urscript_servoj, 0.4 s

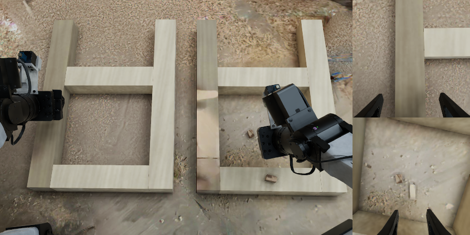R joints 28 76 44 -42 4 16, 242 -196 73, 29 8 -95, 19 -98 -2, 41. L joints 7 81 48 -28 4 6, 335 337 92, 49 0 -87, -2 -100 -1, 78. Camera -1 -1 859, 36 3 -93, 0 -100 -3
servoj([0.4837, 1.3189, 0.7725, -0.7258, 0.0673, 0.2821]) # right
rq_move(144) # right
servoj([0.1190, 1.4100, 0.8350, -0.4835, 0.0626, 0.1130]) # left
rq_move(44) # left

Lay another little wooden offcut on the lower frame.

servoj([0.4930, 1.3366, 0.7398, -0.6451, 0.1106, 0.2969]) # right
rq_move(141) # right
